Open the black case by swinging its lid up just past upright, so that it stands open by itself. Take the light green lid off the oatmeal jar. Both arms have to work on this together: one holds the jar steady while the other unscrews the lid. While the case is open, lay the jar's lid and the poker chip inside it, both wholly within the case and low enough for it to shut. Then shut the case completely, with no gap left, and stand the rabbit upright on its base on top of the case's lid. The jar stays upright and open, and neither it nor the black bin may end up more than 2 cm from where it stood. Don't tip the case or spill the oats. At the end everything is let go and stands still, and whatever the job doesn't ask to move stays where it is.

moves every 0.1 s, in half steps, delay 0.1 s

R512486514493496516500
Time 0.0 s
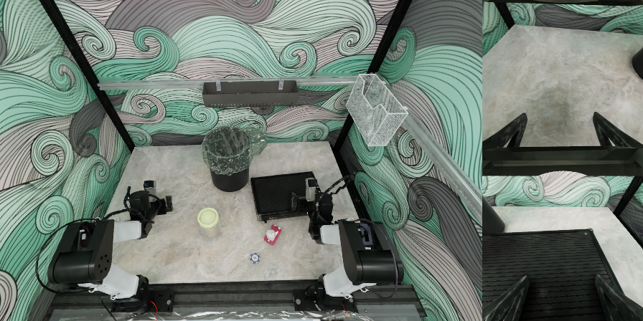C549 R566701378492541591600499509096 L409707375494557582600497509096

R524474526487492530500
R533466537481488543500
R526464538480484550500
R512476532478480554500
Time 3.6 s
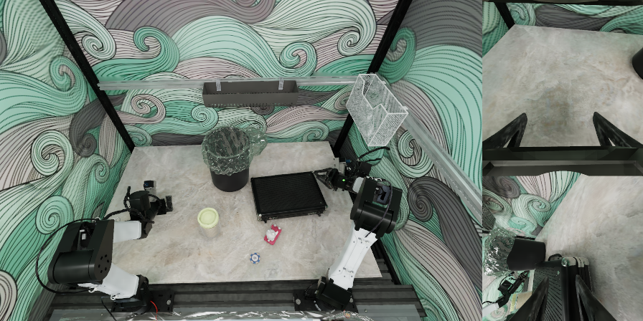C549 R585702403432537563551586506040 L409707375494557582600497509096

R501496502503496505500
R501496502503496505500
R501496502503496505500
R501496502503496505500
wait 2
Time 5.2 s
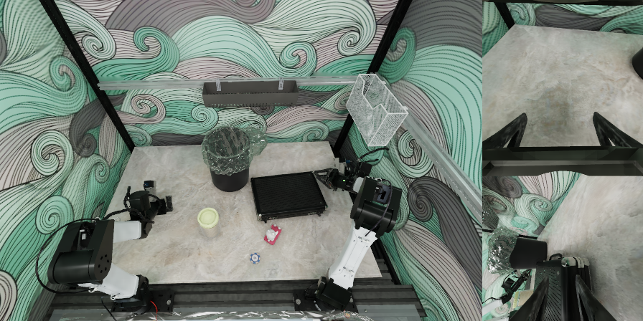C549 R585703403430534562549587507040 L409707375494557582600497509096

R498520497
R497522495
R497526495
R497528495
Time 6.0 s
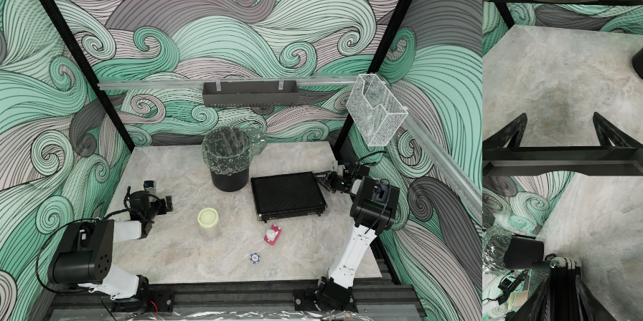C549 R585707403430533563548587508040 L409707375494557582600497509096

R496530493
R498536492
R498542492
R498548492495504499500
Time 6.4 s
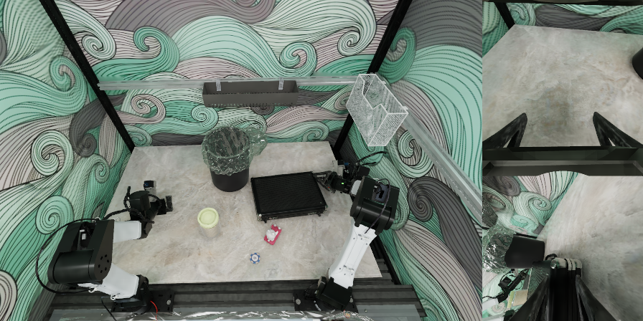C549 R585707403429531563548587511040 L409707375494557582600497509096

R500500500500500500500
R500500500500500500500
hold
hold
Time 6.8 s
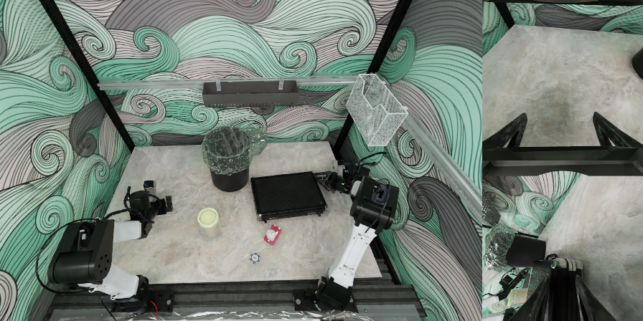C549 R585707404428529563547587513040 L409707375494557582600497509096

hold
R482504497494500501500
R465506490489498504500
R455506486483498507500
R447506484481496511500
R452506484483498510500
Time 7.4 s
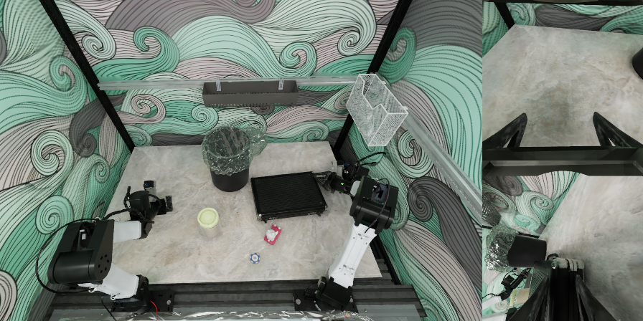C549 R584707403427529562545588512040 L409707375494557582600497509096

R464500489484498521500
R472496491484498532500
R472494491485496534500
R476480495495494528500
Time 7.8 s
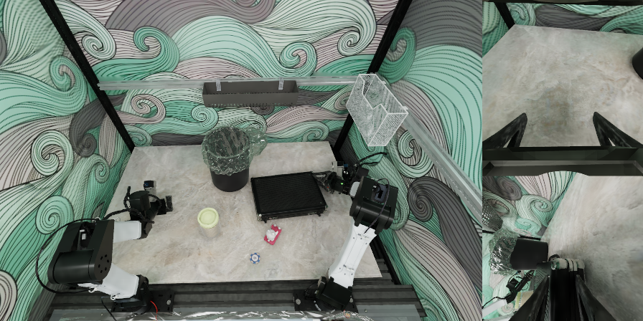C549 R584707404427527563539592506040 L409707375494557582600497509096

R482468497505492520500
R481470495508490514500
R480476493506490510500
R480478493507490508500
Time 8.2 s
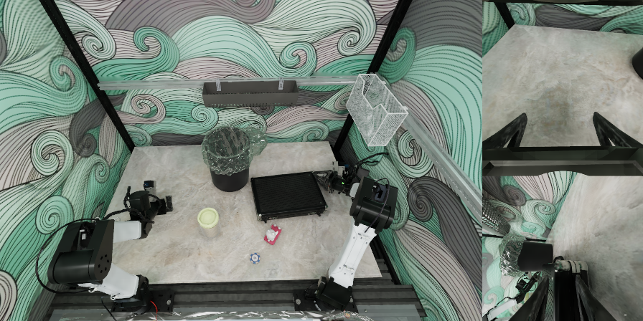C549 R584706404427524564534594505040 L409707375494557582600497509096

R482478492507490508500
R482480492507490508500
R480478493507490508500
R482478492507490508500
R482478492507490508500
R480478493507490508500
R480478493507490508500
R482478492507490508500
R482478492507490508500
R480478493507490508500
R480478493507490508500
R482478492507490508500
R482478492507490508500
R480478493507490508500
R482478492507490508500
R482478492507490508500
R480478493507490508500
R480478493507490508500
R482478492507490508500
R482478492507490508500
R480478493507490508500
R480478493507490508500
R481476490508490509500
R481472488509488508500
R481470488512488509500
R482468485515486510500
R482468485513486511500
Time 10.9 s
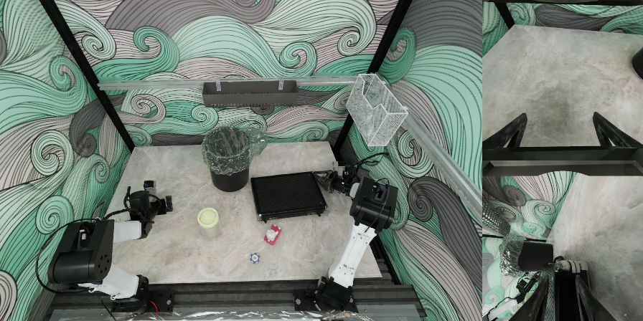C549 R584706404427523564534594505040 L409707375494557582600497509096

R480468486512486509500
R480468486512486509500
R480468486510486510500
R480468486510486510500
R480468486510486510500
R480468486510486510500
R480468486510486510500
R480468486510486510500
R482468485510488510500
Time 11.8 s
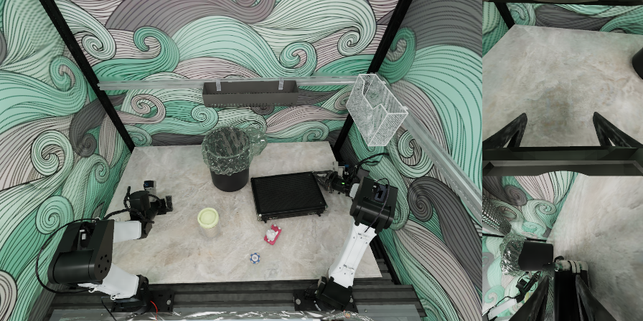C549 R584706404426523564534594506040 L409707375494557582600497509096

R483470487509488508500
R483470487508488509500
R481470488506488510500
R481470488506488510500
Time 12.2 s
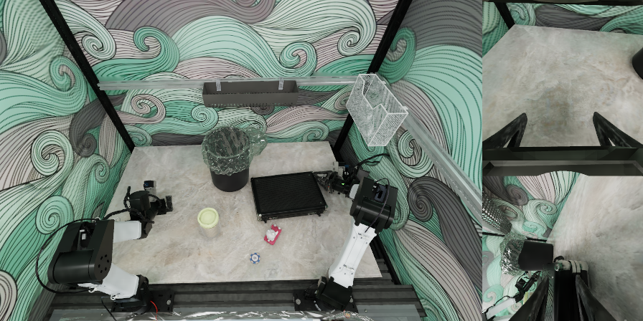C549 R584706404426522564534594508040 L409707375494557582600497509096

R481470488506488510500
R481470488505488509500
R481470488505488509500
R481470488505488509500
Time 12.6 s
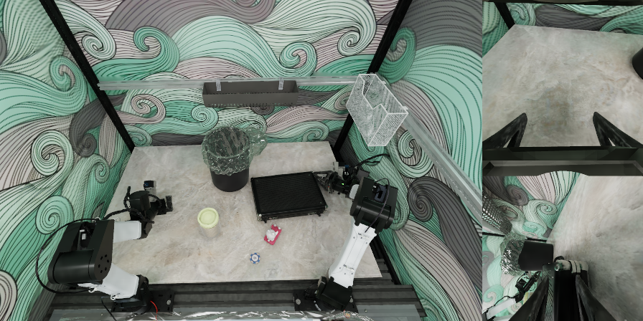C549 R584706404426522564534594508040 L409707375494557582600497509096

R481470488505488509500
R483470487505488509500
R481470488505488509500
R481470488505488509500
R481470488505488509500
R483470487505488509500
R481470488505488509500
R481470488505488509500
R481470488505488509500
R481470488505488509500
R481470488505488509500
R481470488505488509500
R481470488505488509500
R481470488505488509500
R481470488505488509500
R481470488505488509500
R481470488505488509500
R481470488505488509500
R481470488505488509500
R481470488505488509500
R481470488505488509500
R481470488505488509500
R481470488505488509500
R481470488505488509500
R481458488512486509500
R479446487518484508500
R480448489518484508500
R480448489517484506500
R478448490516484507500
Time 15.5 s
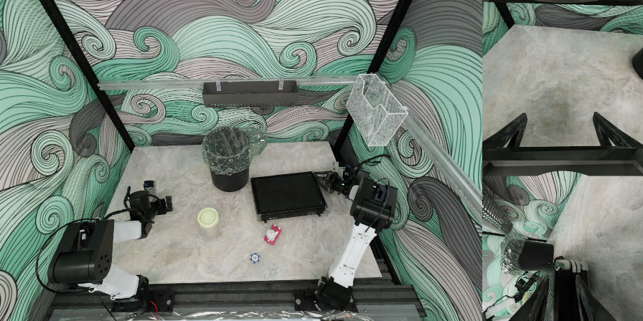C549 R584706404427520565534594509040 L409707375494557582600497509096

R478450490516484507500
R478450490513484506500
R478450490513484506500
R478450490513484506500
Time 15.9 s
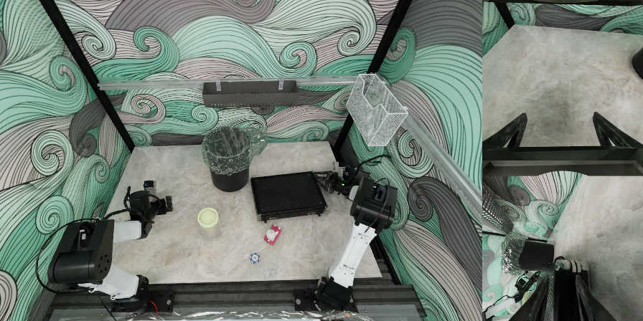C549 R584706404427520565534594510040 L409707375494557582600497509096

R478450490513484506500
R475438489519480505500
R472428488526478506500
R472428488526478506500
R472430488525480504500
R473448493515486503500
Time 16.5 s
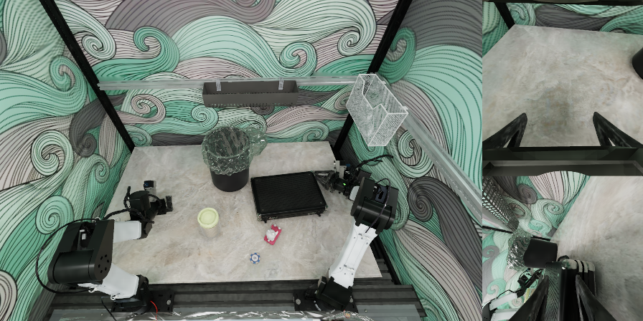C549 R584702403424514563532593518040 L409707375494557582600497509096

R475470496505490501500
R482490501
R498500508497506495500
R507504512496512493500
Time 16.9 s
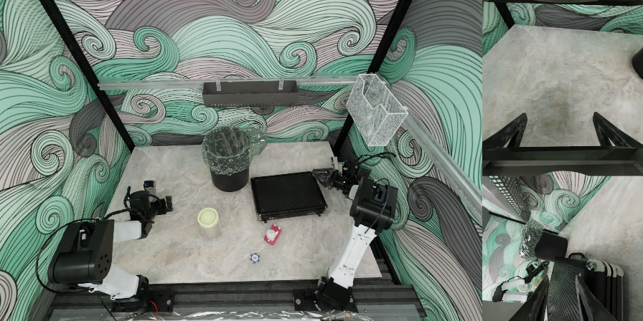C549 R579695401416506554525593528040 L409707375494557582600497509096

R509506516495514491500
R509506516495516491500
R510506517495516491500
R510506517495516491500
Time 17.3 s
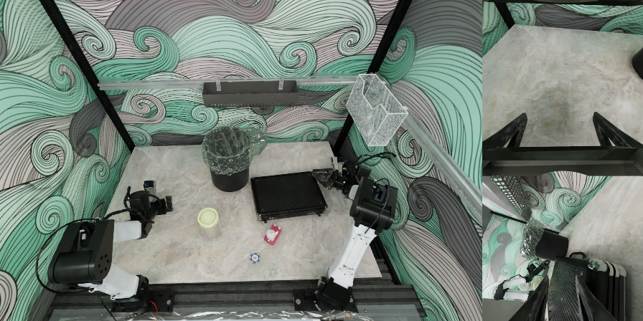C549 R579695400416506554524593528040 L409707375494557582600497509096

R510506517495516491500
R510506517495516491500
R510506517495516491500
R510506517495516491500
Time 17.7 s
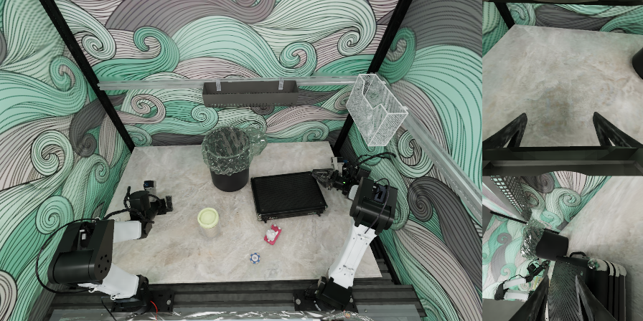C549 R579695400416506554524593528040 L409707375494557582600497509096

R510506517495514491500
R510506517495514491500
R510506517495516491500
R511506519495516491500
R511506519495516491500
R511506519495516491500
R511506519495516491500
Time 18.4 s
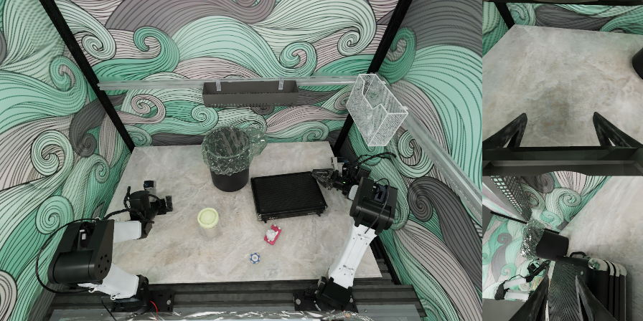C549 R579695400416505554524593527040 L409707375494557582600497509096

R513506518495516491500
R510506517497516490500
R511506519497516490500
R534510522480522489500
R554512526465530488500
R554512526467530487500
R548530523469530486505
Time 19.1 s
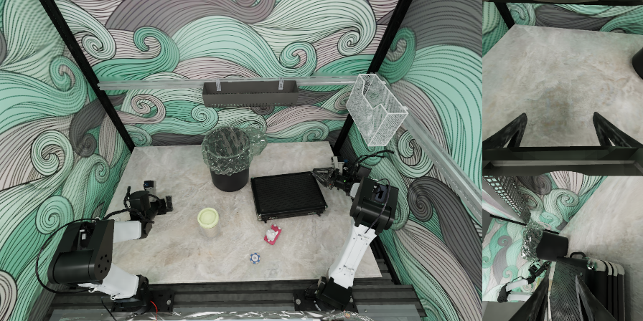C549 R581695402417508555524595522040 L409707375494557582600497509096

R538548518471526486505
R530554520473524485500
R526554522479520484500
R524558521484518484500
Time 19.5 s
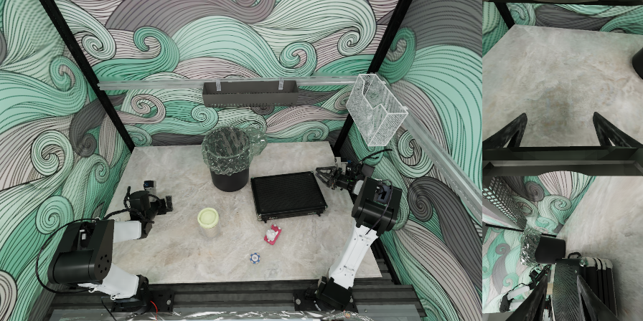C549 R584696402420513558525596513044 L409707375494557582600497509096

R520562519485518486500
R519566517485518486500
R517566518485516486500
R516568516486516487500
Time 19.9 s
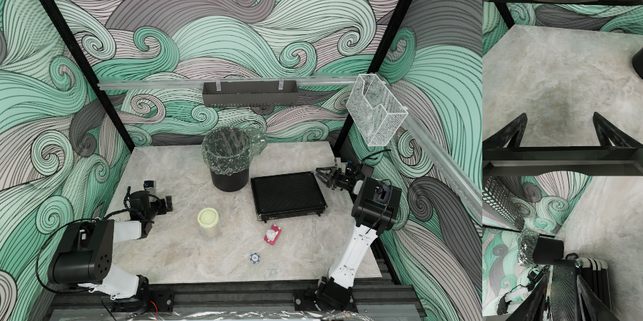C549 R584698403420514559526596513044 L409707375494557582600497509096

R516568516486516487500
R518562515488516486500
R517554513486518487500
R517550513486518487500
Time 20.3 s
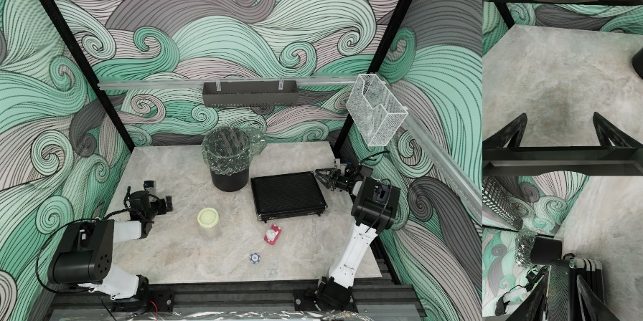C549 R584700403420514559526596513044 L409707375494557582600497509096

R517550513484518488500
R517548513484516488500
R517548513484516488500
R517548513484516488500
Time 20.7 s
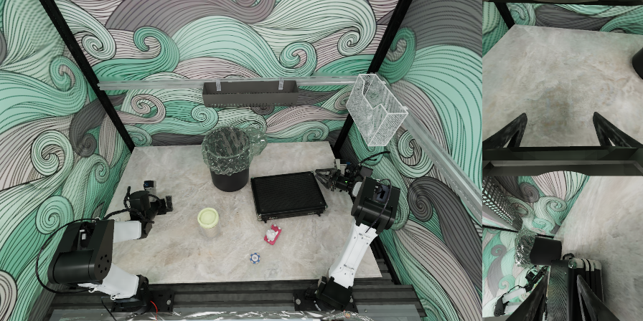C549 R584700403421514559526596513044 L409707375494557582600497509096

R517548513484516488500
R517548513484516488500
R517548513484516488500
R516544512487514489500
R513536511490512490500
R512524509492510491500
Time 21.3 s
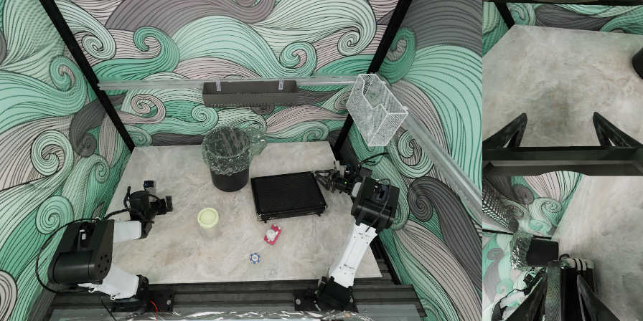C549 R585704403422517561528596508044 L409707375494557582600497509096

R510514510495510491500
R509512508497508490500
R509510508498508492500
R509510508498508492500
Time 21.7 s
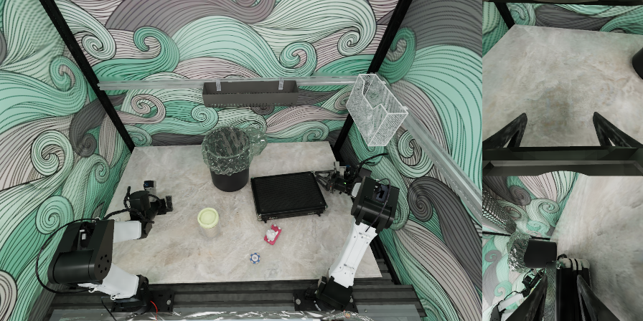C549 R585705404423519561529596507044 L409707375494557582600497509096

R508510507498506492500
R508510507498506492500
R508510507498506492500
R509510508496506493500
R509508508496508493500
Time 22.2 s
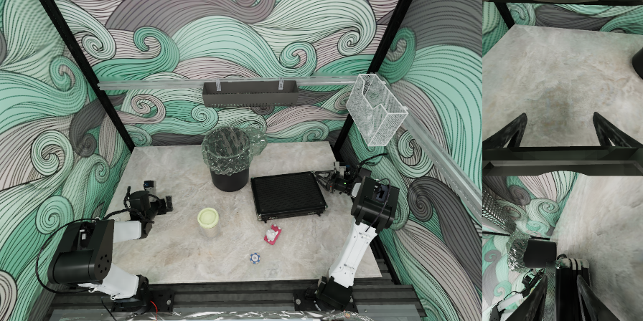C549 R585705404423519561529595506044 L409707375494557582600497509096

R507506508499506494500
R507504508499506494500
R507504508500504496500
R507504508500504496500
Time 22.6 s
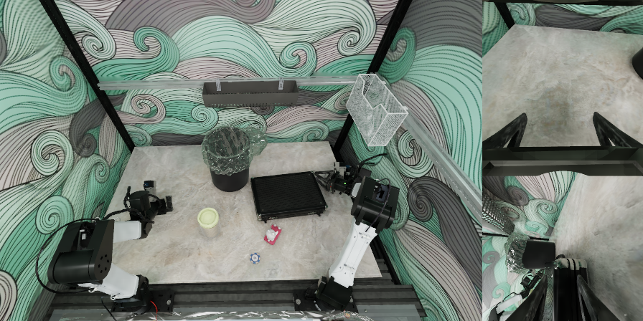C549 R586706404424521562530595505044 L409707375494557582600497509096

R493502504498502497500
R482502501497500499500
R471500498497498502500
R463500496497496502500
R470496496
R470494496
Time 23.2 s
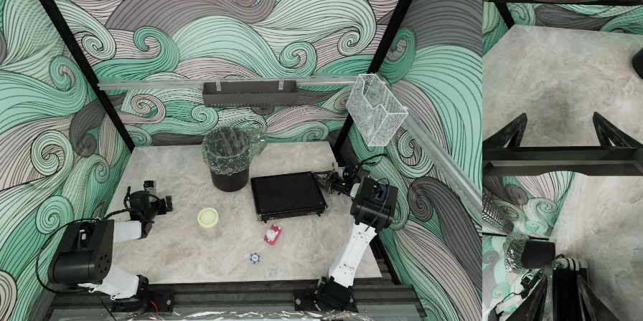C549 R584707404424521562530595505044 L409707375494557582600497509096

R470494496495496503500
R471486498499496503500
R471480498501494502500
R469472499503494501500
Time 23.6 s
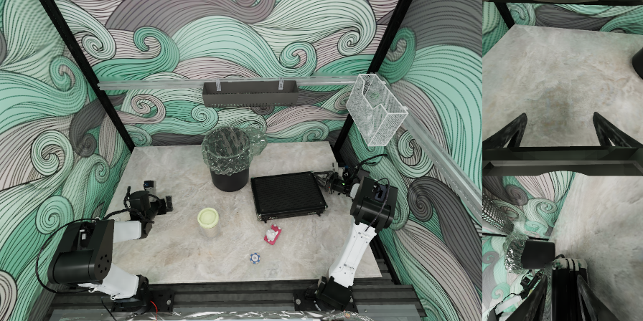C549 R584707404424520562530595505044 L409707375494557582600497509096

R469464499505492501500
R468458500507490500500
R469450502512490500500
R469450502512490500500
R469450502512490500500
R468452500510490501500
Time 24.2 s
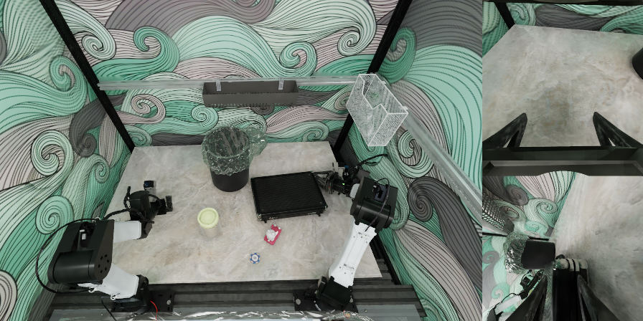C549 R584707404424520562530595506044 L409707375494557582600497509096

R469454499509490499500
R469454499509490499500
R469454499509490499500
R469456499507490500500
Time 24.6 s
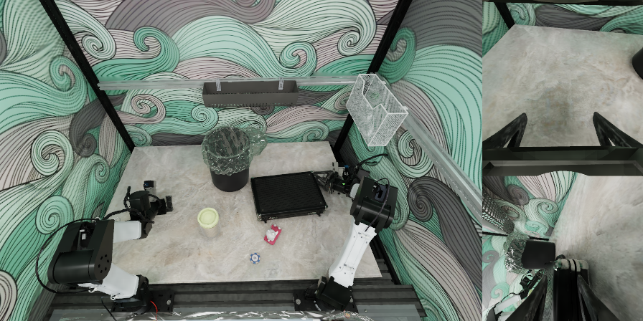C549 R584706404424520562530595507044 L409707375494557582600497509096

R469456499508490502500
R469456499508490502500
R469442499513488502500
R469428499517486502500
R468416497522484501500
R468406497524482502500
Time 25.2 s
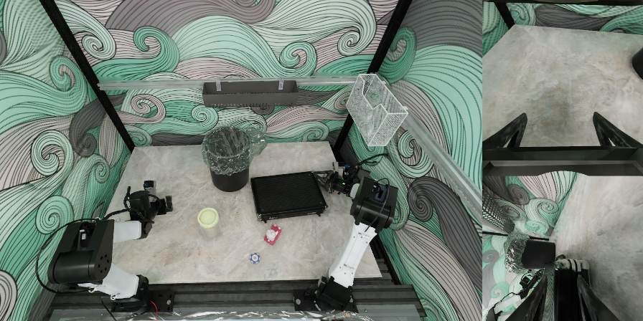C549 R584705404424519562530595508044 L409707375494557582600497509096

R468412497523484500500
R468412497523484500500
R468414497523484500500
R468414497523484500500
R468414497523484500500
R468414497523484500500
R468412497523484500500
R471416498522484501500
R471420498522484501500
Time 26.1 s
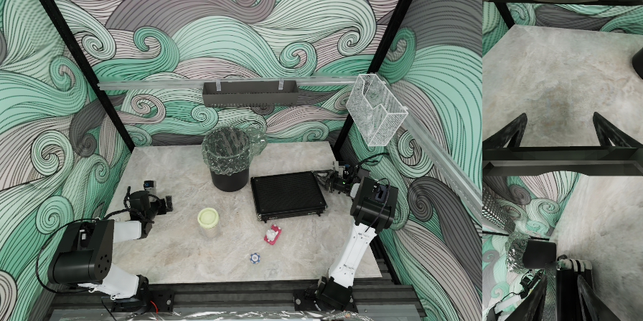C549 R584703404424519562531595508045 L409707375494557582600497509096

R473430497520484502500
R475432496520484502500
R475432496520484502500
R474450494512488505500
R473468493506490506500
R473484490497492506500
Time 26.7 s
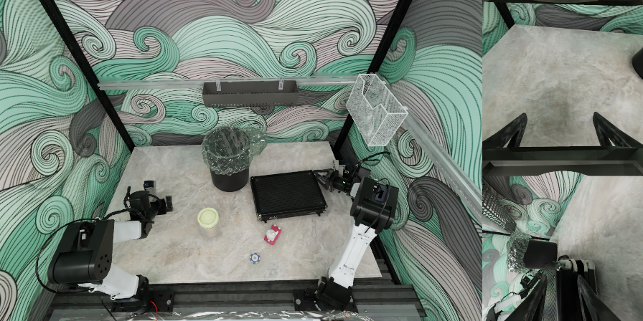C549 R584703404424519562531595509045 L409707375494557582600497509096

R471502486491496508500
R471518482483498510500
R470536480475500509500
R479530484480500509511
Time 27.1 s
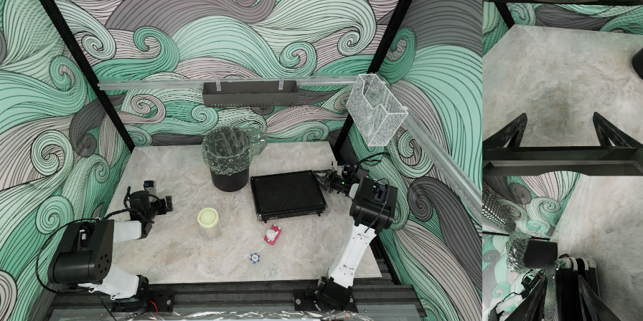C549 R582704403424519561529595506045 L409707375494557582600497509096

R490526487482502505511
R491528489482504505507
R493534488481504504500
R493536488481504504500
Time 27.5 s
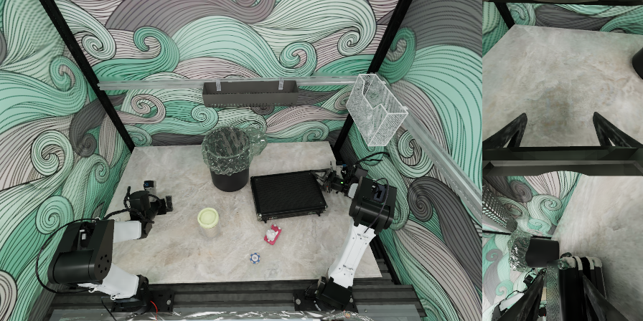C549 R580703403423518560528596507055 L409707375494557582600497509096

R493536488481504504500
R493536488481504504507
R493536488481504504507
R494538490481504504505
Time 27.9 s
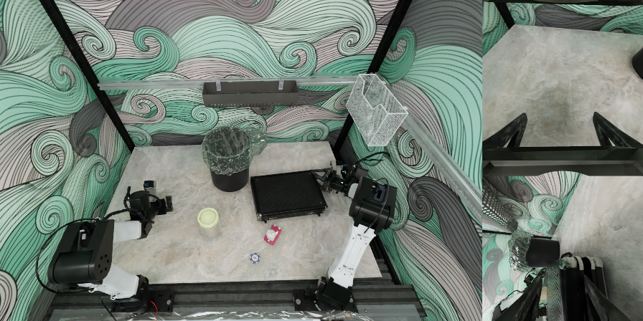C549 R580702403422518560528596507060 L409707375494557582600497509096

R494540490481506504500
R494540490481506504500
R494540490480506502500
R495540491480504502500
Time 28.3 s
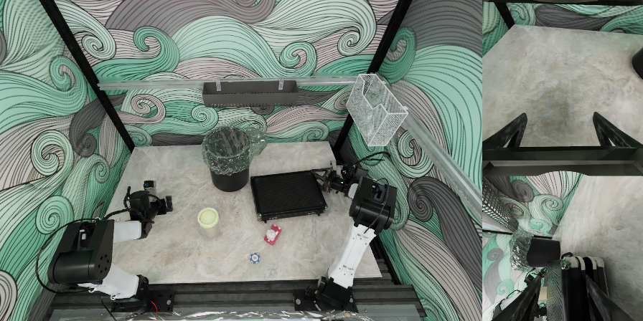C549 R580702403422518560527596507062 L409707375494557582600497509096

R495540491480504502500
R496520493489502502500
R498498497498502501500
R499476498506500499500
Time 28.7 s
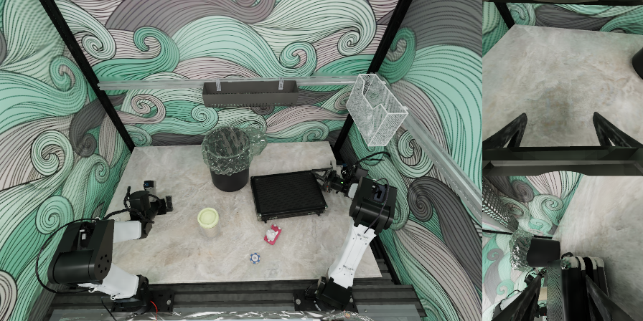C549 R580702403422518560528596507062 L409707375494557582600497509096

R499456498514498497500
R502436499520496495500
R502416499529492495500
R502418499528492496500
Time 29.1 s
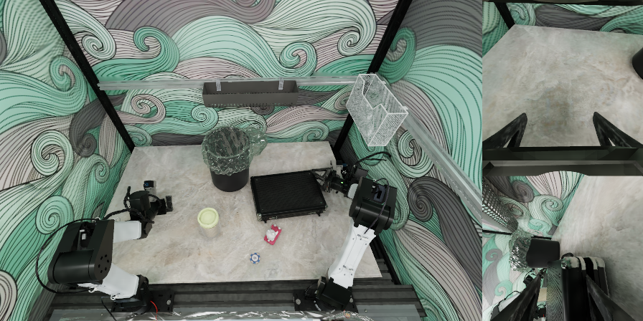C549 R580702403423518561529596508063 L409707375494557582600497509096

R502420499528492496500
R502422499528492496500
R502422499528492496500
R502424499528490496500
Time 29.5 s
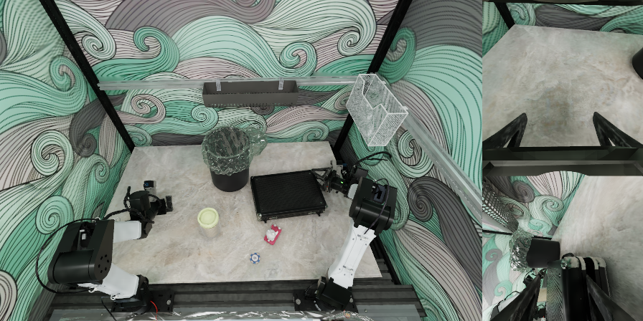C549 R580701403423518562529595508064 L409707375494557582600497509096

R502424499526490497500
R502422499528490496500
R502424499526490497500
R502418496529490497500
R501412495532490495500
R500406493533490497500
R501402490535490496500
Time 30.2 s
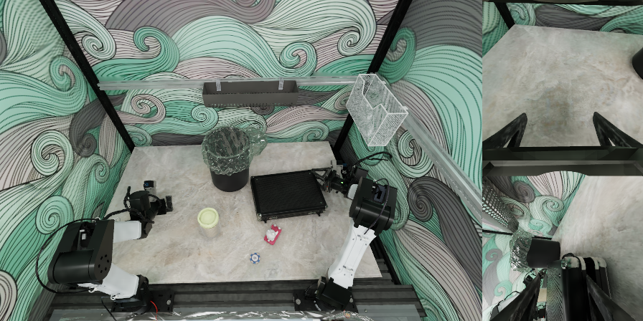C549 R580701402423518562529595509064 L409707375494557582600497509096

R501400490535490496500
R500400488535488496500
R500398488534488499500
R501396486534486499500
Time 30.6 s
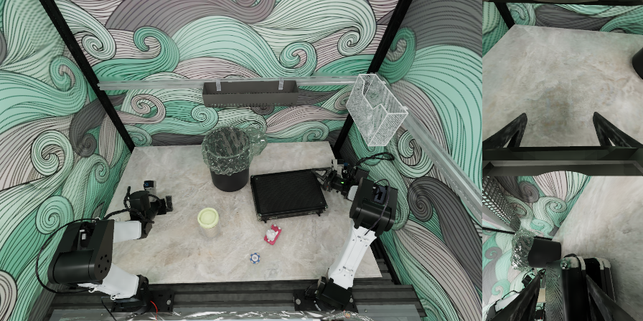C549 R580699402424516563530595513064 L409707375494557582600497509096

R499400487533486497500
R499402487531486498500
R499404487530486496500
R500406488530484496500
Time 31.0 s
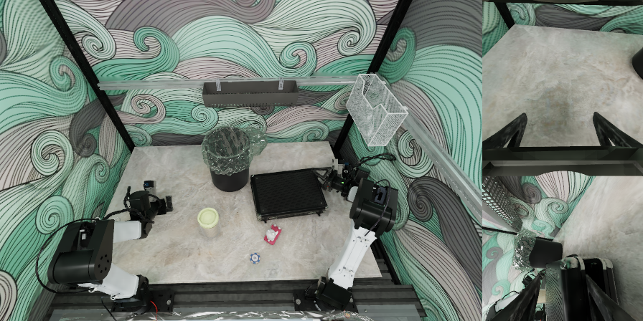C549 R580697402425514564530594514064 L409707375494557582600497509096

R500408488530484496500
R498410489529484497500
R498410489529484497500
R498410489530484496500
R497440495522488499500
R497470502515492498500
R497474502513492499500
R502496503507496500500
R506520506498502501500
R505516504502504496500
R503514501508506491500
R502512496511508487508
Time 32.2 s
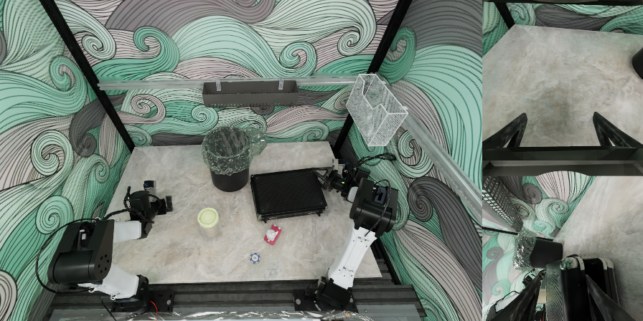C549 R580698402424514564530594515064 L409707375494557582600497509096

R507508496513510483508
R521504500517514481505
R526504506518516478500
R527508510518516478500
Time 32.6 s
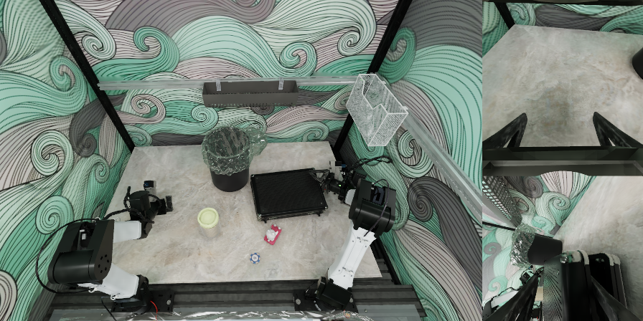C549 R577699399424514563533593519071 L409707375494557582600497509096

R524514514515516478500
R526508513509516483500
R529504511503514489500
R535514512500514493495
